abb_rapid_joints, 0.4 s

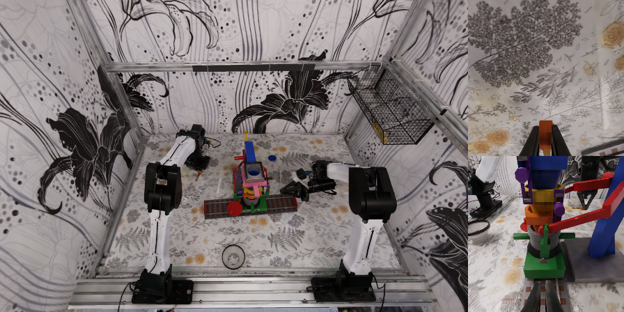R joints 1 120 72 -55 -77 -102, 335 -140 113, -6 97 -22, 100 6 -2, 7. L joints -9 135 118 -66 3 9, 481 215 67, 13 -4 -99, -34 -94 -1, 12. Camera -129 58 897, 64 0 -77, -1 -100 -1
T_ROB_R: MoveAbsJ [0.8,119.6,72.2,-55.2,-76.9,-102.2], vmax, fine, tool0;
T_ROB_R: g_MoveTo 7.0;
T_ROB_L: MoveAbsJ [-8.7,134.7,117.6,-65.8,2.6,8.8], vmax, fine, tool0;
T_ROB_L: g_MoveTo 12.3;

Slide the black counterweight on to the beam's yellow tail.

T_ROB_R: MoveAbsJ [1.7,119.9,78.2,-58.5,-69.5,-90.3], vmax, fine, tool0;
T_ROB_R: g_MoveTo 13.2;
T_ROB_L: MoveAbsJ [-8.6,135.1,117.5,-65.8,2.9,8.9], vmax, fine, tool0;
T_ROB_L: g_MoveTo 0.0;
